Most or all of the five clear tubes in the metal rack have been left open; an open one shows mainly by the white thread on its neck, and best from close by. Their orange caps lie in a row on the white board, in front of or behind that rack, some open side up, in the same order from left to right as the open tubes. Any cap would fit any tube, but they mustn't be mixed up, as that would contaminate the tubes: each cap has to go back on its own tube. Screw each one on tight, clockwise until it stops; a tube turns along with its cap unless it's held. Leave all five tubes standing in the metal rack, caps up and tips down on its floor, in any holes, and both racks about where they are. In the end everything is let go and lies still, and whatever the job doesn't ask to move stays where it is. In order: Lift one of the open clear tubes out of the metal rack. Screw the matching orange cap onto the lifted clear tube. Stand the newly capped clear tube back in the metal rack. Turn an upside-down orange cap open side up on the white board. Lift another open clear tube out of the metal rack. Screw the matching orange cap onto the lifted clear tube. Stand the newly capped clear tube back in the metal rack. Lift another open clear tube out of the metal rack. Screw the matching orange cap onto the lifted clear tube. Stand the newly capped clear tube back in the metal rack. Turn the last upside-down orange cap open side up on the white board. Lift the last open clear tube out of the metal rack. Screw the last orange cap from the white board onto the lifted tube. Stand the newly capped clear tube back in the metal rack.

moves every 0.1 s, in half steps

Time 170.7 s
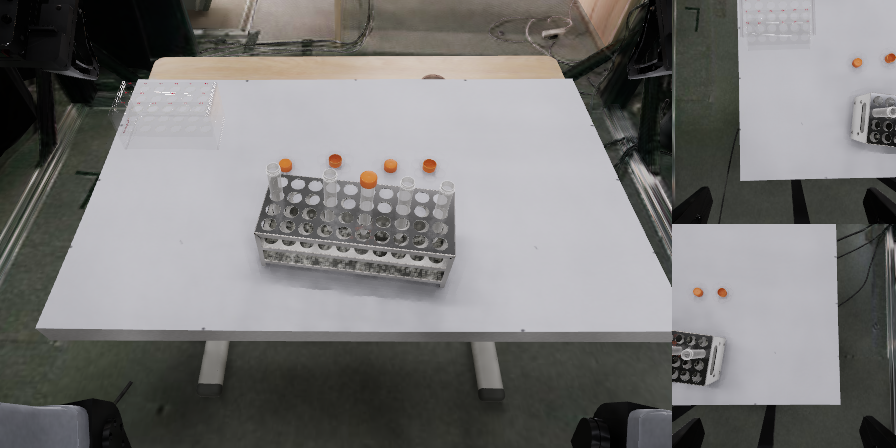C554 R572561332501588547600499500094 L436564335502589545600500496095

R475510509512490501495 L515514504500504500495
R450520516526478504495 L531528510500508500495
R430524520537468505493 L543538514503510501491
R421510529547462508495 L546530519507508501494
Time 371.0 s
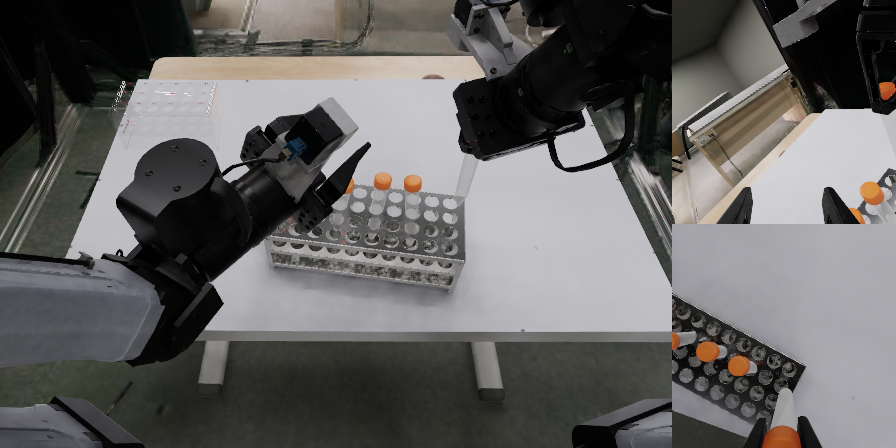C554 R535589340484588545594500534020 L504584339569494572565547441045

R498518510491500504490
R499526507491500504490
R501530502493500503490
R503536501
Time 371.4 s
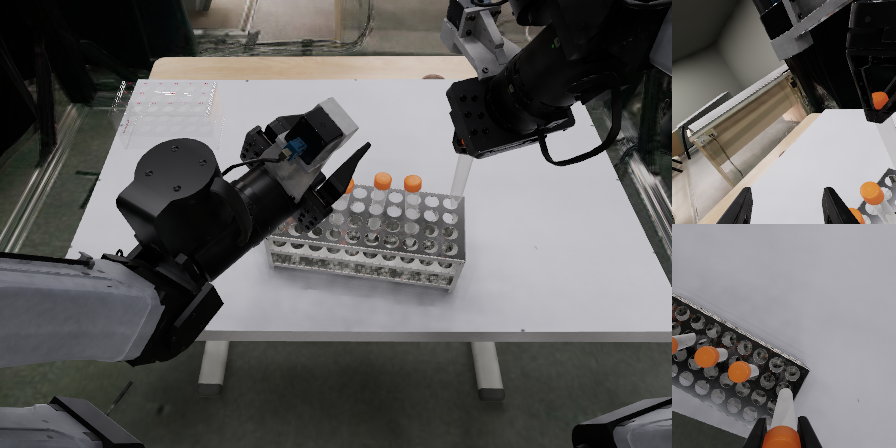C554 R534591341483589542594502534020 L504584339569494572565547441045

R503544501
R502552499
R502554499
R501554502
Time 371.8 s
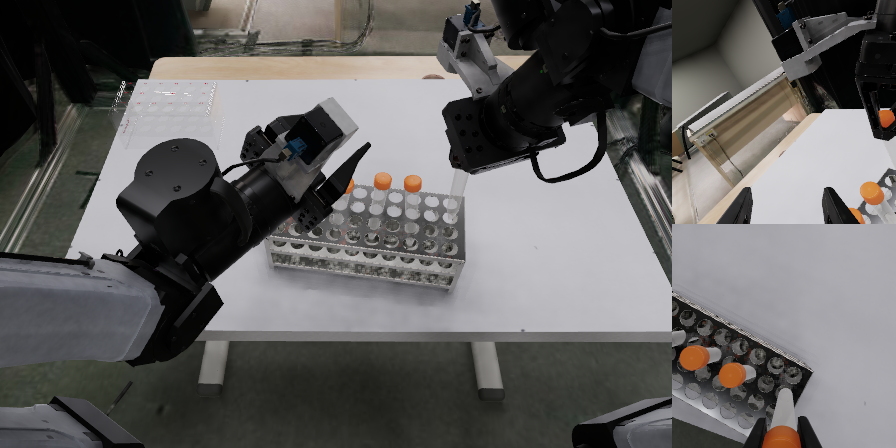C554 R534597341483590541594502534020 L504584339569494572565547441045

R499550503
R497546503
R497534503
R497530503
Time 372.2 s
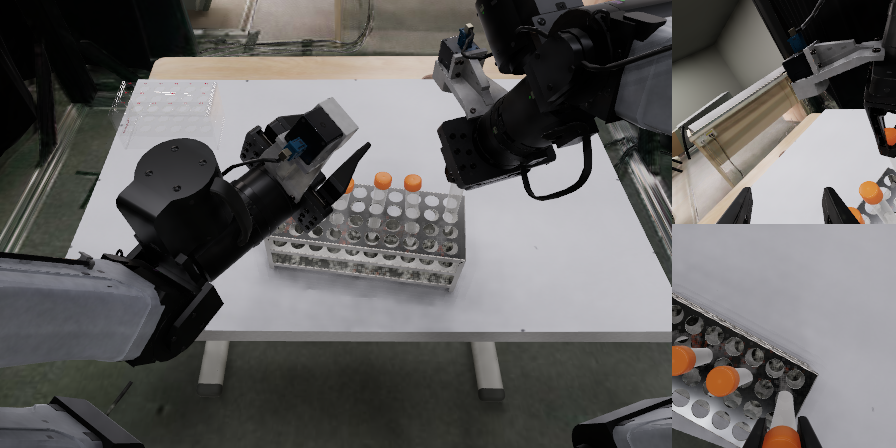C554 R534602341483590540594502534020 L504584339569494572565547441045

R497528503
R498526501
R496528500
R493526499
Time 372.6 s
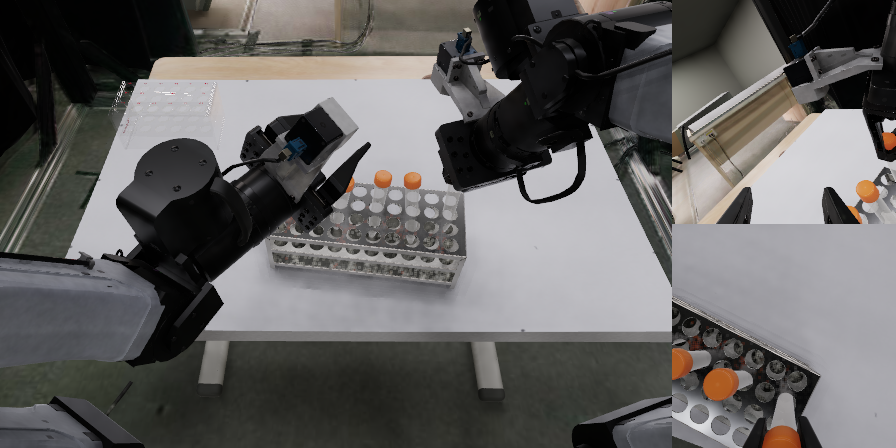C554 R533604342483589541594503533020 L504584339569494572565547441045

R491528500
R492528497
R494526496
R494526496
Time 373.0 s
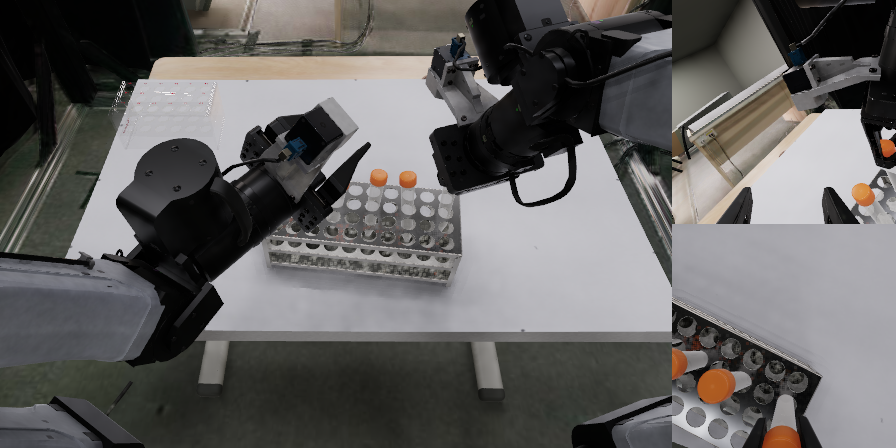C554 R532605342483589541594503534020 L504584339569494572565547441045

R496524495
R498522495
R499520494
R499518494
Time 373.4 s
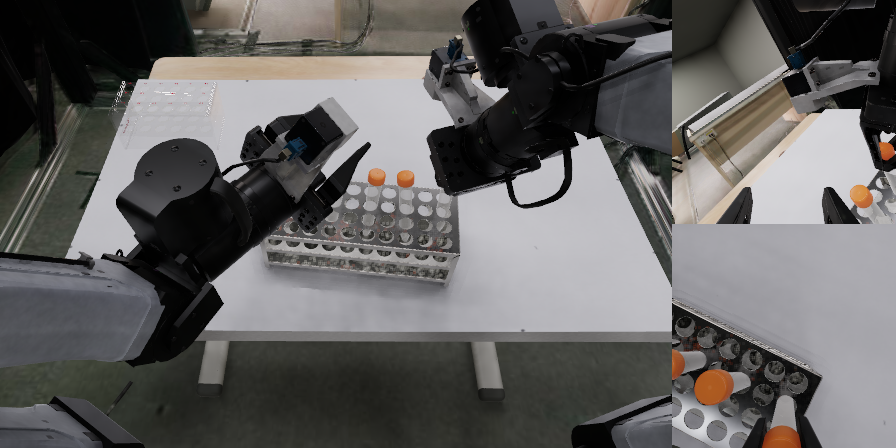C554 R532606342483589542594503533020 L504584339569494572565547441045

R501518493
R501518493
R500514496
R499508498
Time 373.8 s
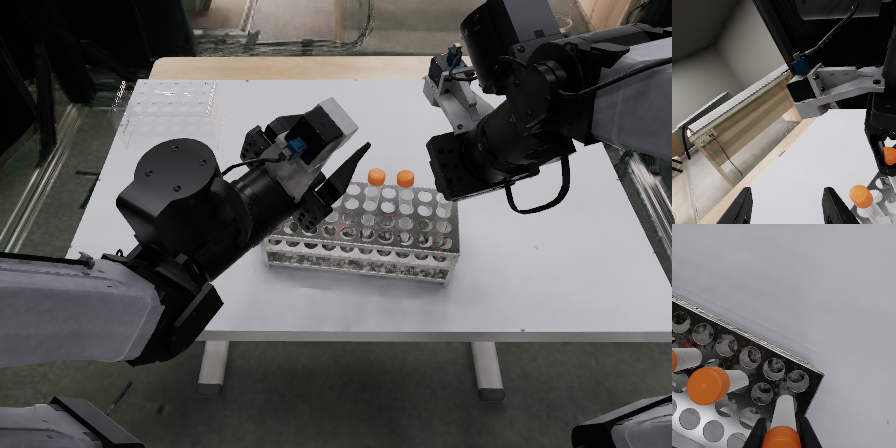C554 R532608342483590541594503533020 L504584339569494572565547441045

hold
hold
hold
hold
hold
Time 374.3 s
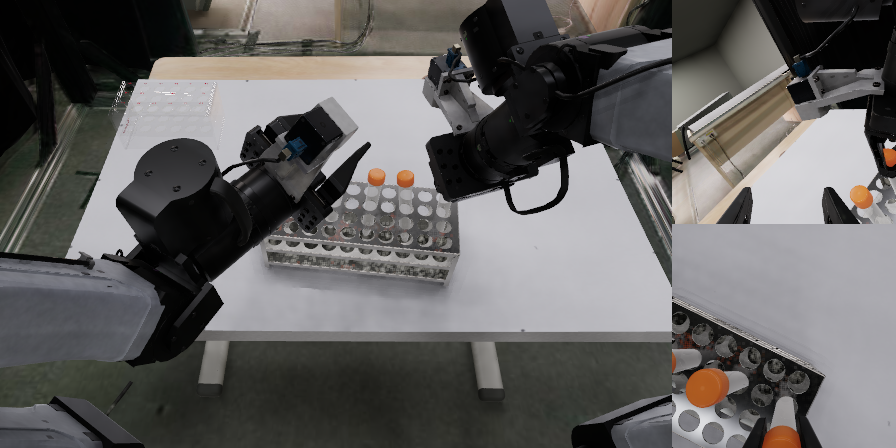C554 R532608342483590541594503533020 L504584339569494572565547441045

R499500498498500501515
R501500497497500499515
R501500497497500499511
hold
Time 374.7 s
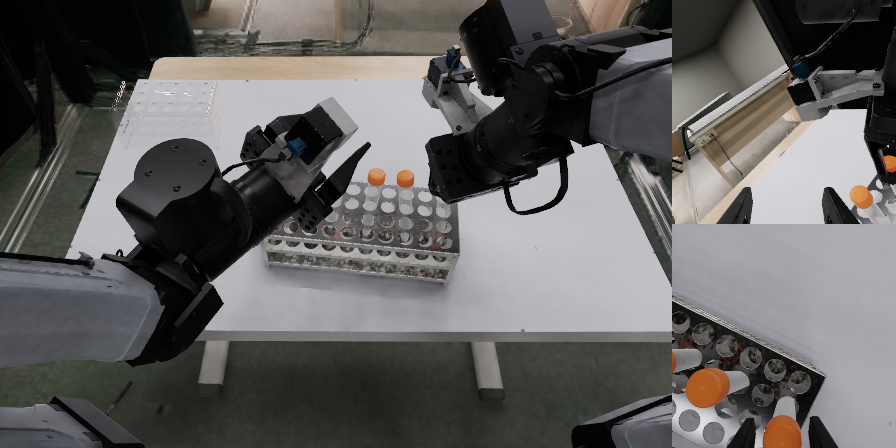C554 R532608342482590540594503533034 L504584339569494572565547441045

hold
hold
R500474500
R499452503
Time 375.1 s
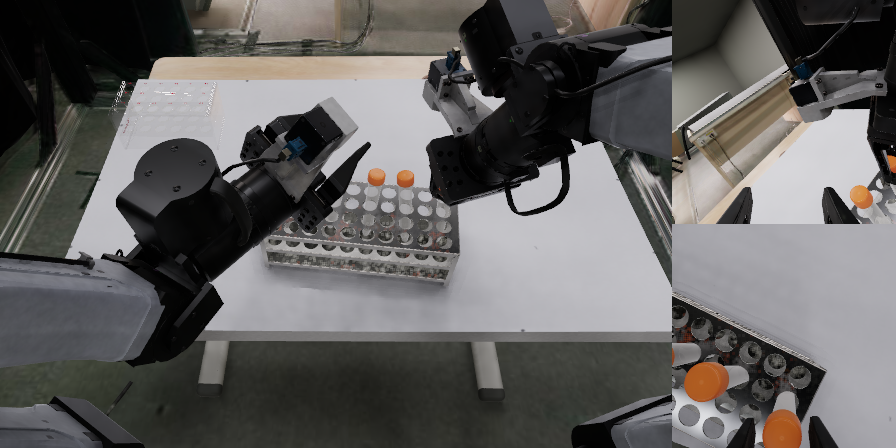C554 R532608341483591539594503533034 L504584339569494572565547441045

R500420500503500501507
R504404494503500501507
R509396481500500500512
R513390470500500500509
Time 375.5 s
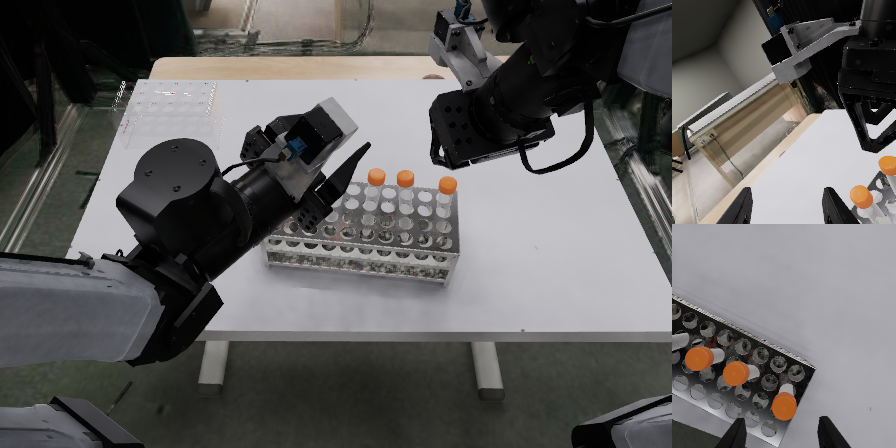C554 R532593342482590541594503533047 L504584339569494572565547441045

R513420470499500498505
R512456473
R510488478
R507496486
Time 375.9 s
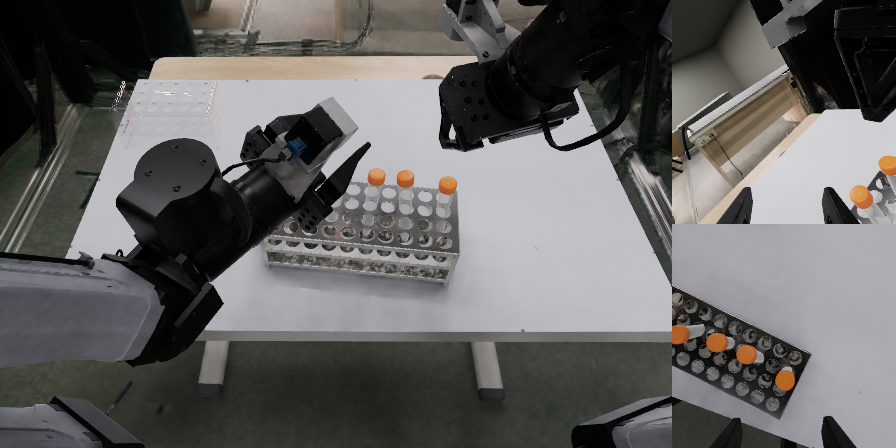C554 R533587339483590539594503533049 L504584339569494572565547441045

R504492494
R504490498
R503488501
R501490502
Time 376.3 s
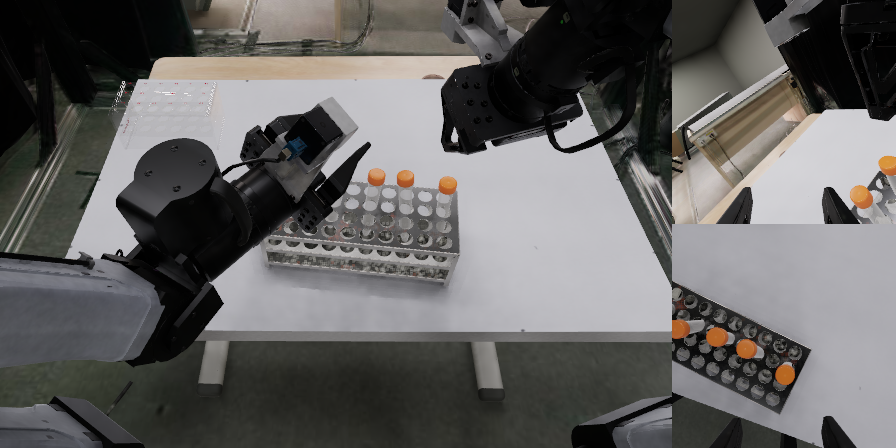C554 R533586338483591539594503533049 L504584339569494572565547441045

R502492504
R500496504
R500496504
hold
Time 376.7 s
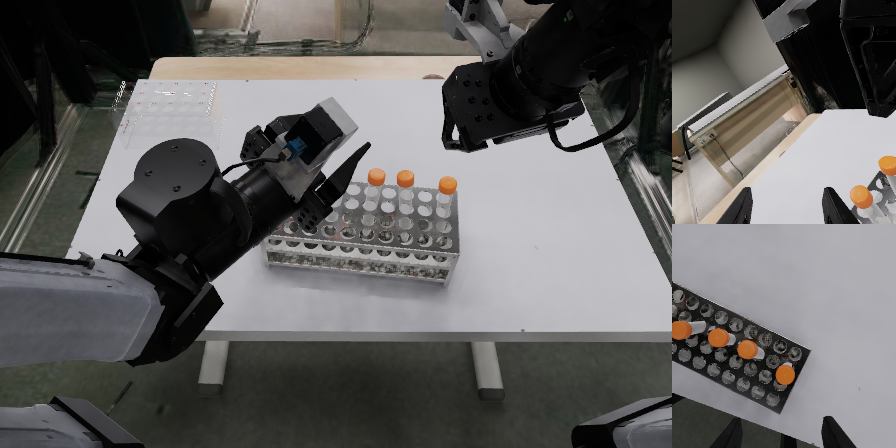C554 R533586339483590540594503533049 L504584339569494572565547441045

hold
hold
hold
hold
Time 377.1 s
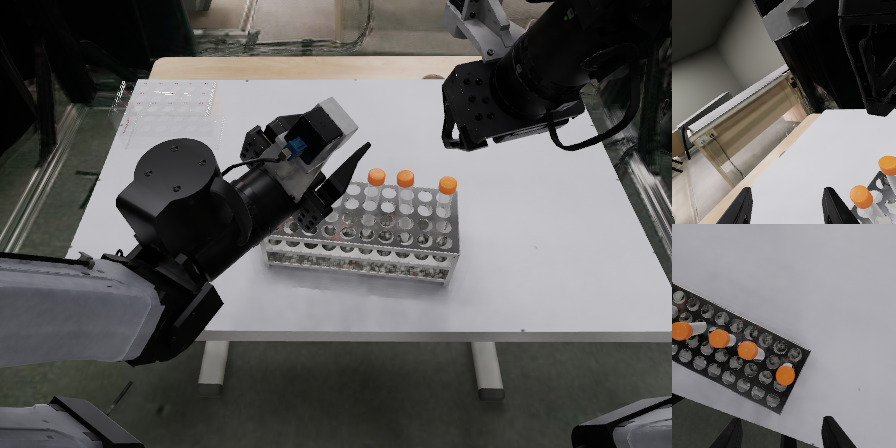C554 R533585339483590540594503533049 L504584339569494572565547441045

hold
hold
hold
hold
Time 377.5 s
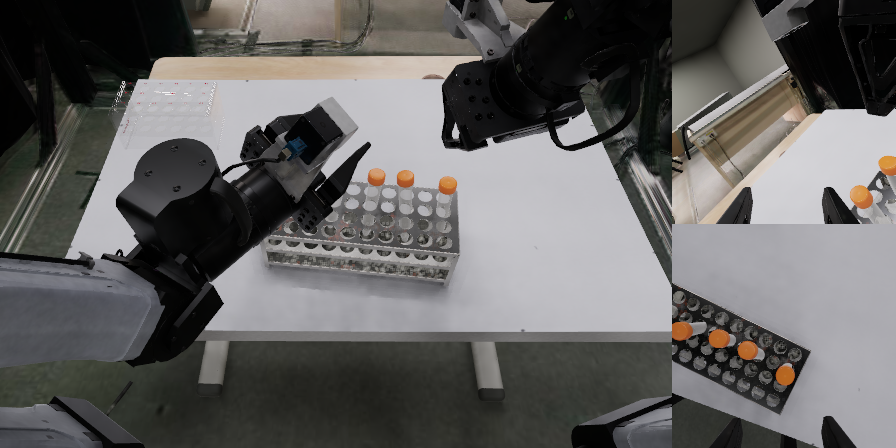C554 R533585339483590540594503533049 L504584339569494572565547441045

hold
hold
hold
hold
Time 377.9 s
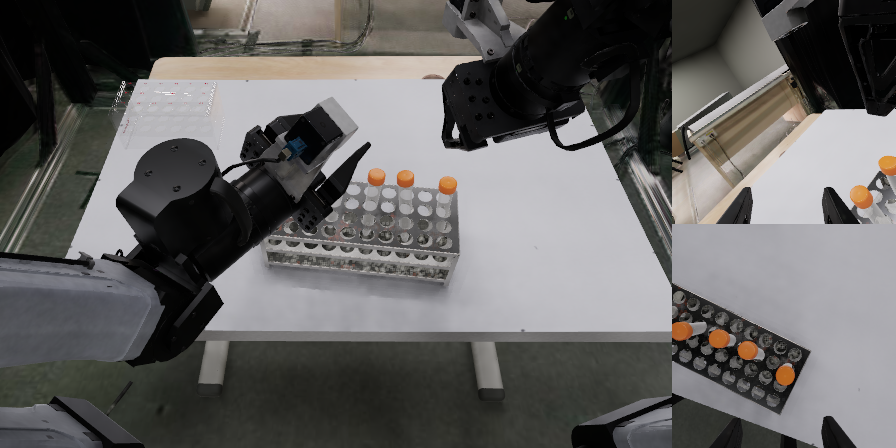C554 R533585339483590540594503533049 L504584339569494572565547441045

done
